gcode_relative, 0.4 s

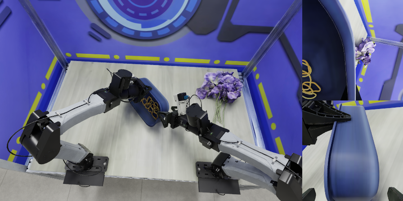R 220 -57 172, 59 69 -41, 54 -72 -44, 92. L 324 27 194, 52 -69 -50, 34 -37 86, 5. Camera -130 -8 873, 50 3 -87, 5 -100 0

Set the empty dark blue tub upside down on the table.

T1 G91 G1 X5.6 Y7.1 Z-4.4 A-0.2 B0.1 C-0.1 S92.2
T2 G91 G1 X0.0 Y0.0 Z0.0 A0.0 B0.0 C0.0 S0.0
